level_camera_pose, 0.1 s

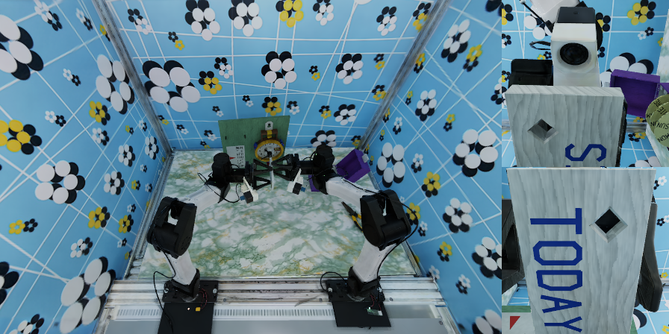R 83 616 506, -100 -1 0, 1 -100 0, 45. L 57 623 473, 100 0 -2, 0 100 -2, 79. Camera 893, -1 77 64, 100 2 0
R521654376400499500501400500045 L514656368600500498500600498079

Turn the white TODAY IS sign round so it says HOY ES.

R521654377400499500501400500000 L514654369600500499500600501080
